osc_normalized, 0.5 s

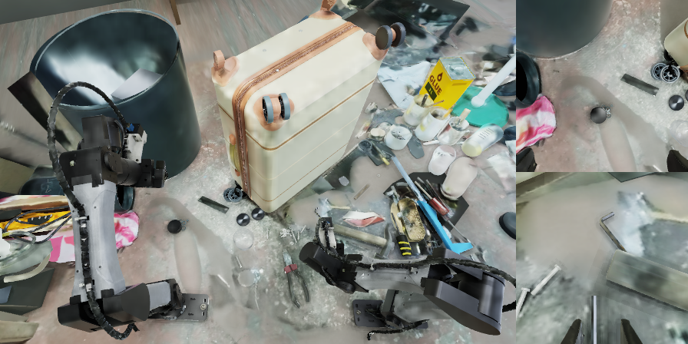R 211 -132 30, 74 4 -67, 8 -100 3, 28. L 272 352 310, 45 -2 -89, -1 -100 2, 93. Camera -87 45 932, 52 3 -86, 3 -100 -2

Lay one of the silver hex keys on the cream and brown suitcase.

[-0.013, -0.003, -0.083, 0.001, 0.008, -0.001, 0.39, 0.000, 0.000, 0.000, 0.000, 0.000, 0.000, -1.00]
